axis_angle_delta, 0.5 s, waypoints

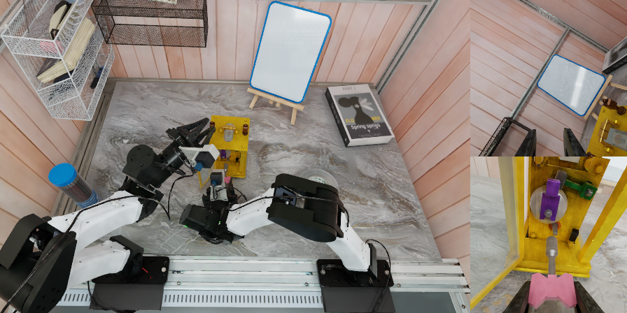R 257 59 51, 96 -10 -25, -6 -99 16, 35. L 290 99 288, 69 -69 20, -22 -47 -86, 25. Camera -151 41 839, 54 -2 -84, 1 -100 2

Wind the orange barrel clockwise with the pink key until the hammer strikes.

right position: 0.5 -0.2 0.0; rotation: 0.53 -0.20 -0.82 1.0; gripper: 0.0
left position: 0.0 0.0 -0.1; rotation: -0.22 0.34 0.92 0.4; gripper: 2.6
